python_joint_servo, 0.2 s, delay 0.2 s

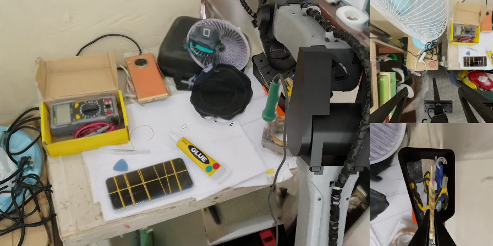R joints -17 126 106 -50 20 -22, 466 -400 83, 21 -42 -88, -1 -90 43, 9. L joints 14 78 97 -83 6 11, 278 250 289, 44 0 -90, 2 -100 1, 93. Camera -40 1 688, 58 -19 -79, -30 -95 1
right.servo_j([-0.288, 2.193, 1.852, -0.880, 0.352, -0.390])
right.gripper.move(0.009)
left.servo_j([0.243, 1.363, 1.694, -1.457, 0.111, 0.200])
left.gripper.move(0.093)

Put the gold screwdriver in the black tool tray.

right.servo_j([-0.302, 2.217, 1.848, -0.856, 0.369, -0.416])
right.gripper.move(0.000)
